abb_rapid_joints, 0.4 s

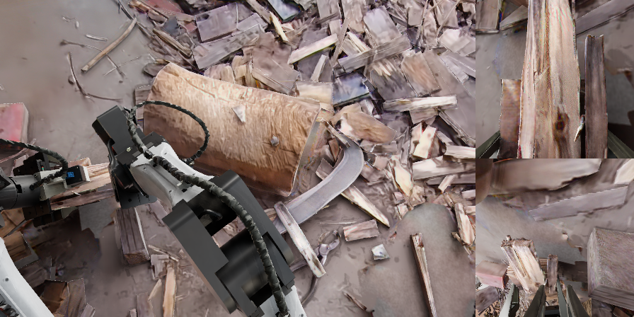R joints 46 146 106 -28 -12 112, 355 253 108, 9 40 -91, -88 -40 -26, 23. L joints 44 140 76 -20 35 113, 357 381 63, 46 -35 -82, -86 -40 -31, 89. Camera 47 -5 990, 41 5 -91, 13 -99 0
T_ROB_R: MoveAbsJ [46.4,146.4,105.9,-28.4,-12.4,111.8], vmax, fine, tool0;
T_ROB_R: g_MoveTo 23.1;
T_ROB_L: MoveAbsJ [44.3,140.2,75.7,-19.9,35.0,112.7], vmax, fine, tool0;
T_ROB_L: g_MoveTo 88.5;

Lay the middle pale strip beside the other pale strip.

T_ROB_R: MoveAbsJ [47.7,151.2,109.5,-27.6,-13.2,113.3], vmax, fine, tool0;
T_ROB_R: g_MoveTo 23.8;
T_ROB_L: MoveAbsJ [44.5,139.9,75.8,-20.6,35.2,112.8], vmax, fine, tool0;
T_ROB_L: g_MoveTo 78.1;
